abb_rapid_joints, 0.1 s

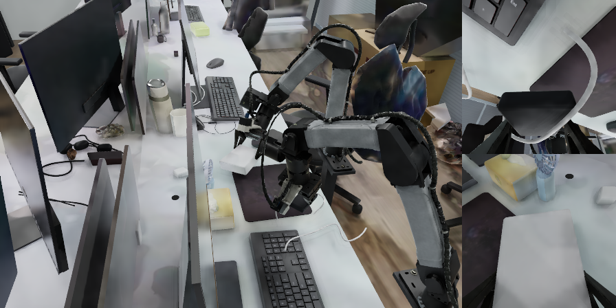R joints -22 91 38 -13 -47 -53, 324 -306 64, 53 58 -62, 70 -71 -6, 87. L joints -50 120 98 -68 18 -89, 218 -30 89, -23 -20 -95, 63 -78 1, 60. Camera 541 742 801, -13 -81 -57, -99 15 0
T_ROB_R: MoveAbsJ [-21.5,91.0,38.5,-12.9,-47.0,-53.5], vmax, fine, tool0;
T_ROB_R: g_MoveTo 87.0;
T_ROB_L: MoveAbsJ [-50.2,119.6,97.8,-68.0,17.8,-89.1], vmax, fine, tool0;
T_ROB_L: g_MoveTo 59.5;

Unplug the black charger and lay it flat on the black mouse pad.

T_ROB_R: MoveAbsJ [-26.6,98.3,50.8,-25.1,-53.1,-68.3], vmax, fine, tool0;
T_ROB_R: g_MoveTo 45.9;
T_ROB_L: MoveAbsJ [-51.1,124.2,103.5,-69.2,18.0,-91.8], vmax, fine, tool0;
T_ROB_L: g_MoveTo 18.0;
